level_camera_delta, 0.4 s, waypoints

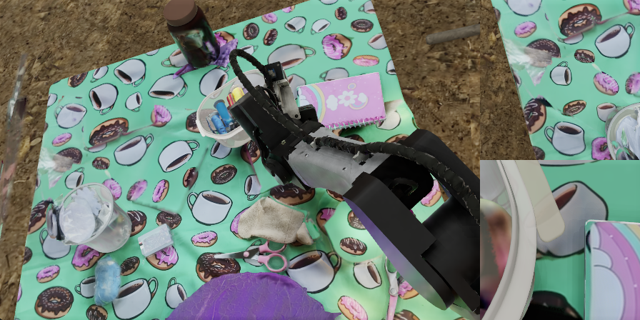R -128 702 497, -5 64 77, 100 0 7, 0. L -593 414 390, 8 88 46, 98 1 -18, 93. Camera 724, -26 82 50, 95 30 0

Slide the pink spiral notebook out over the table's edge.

R500505502501500499500
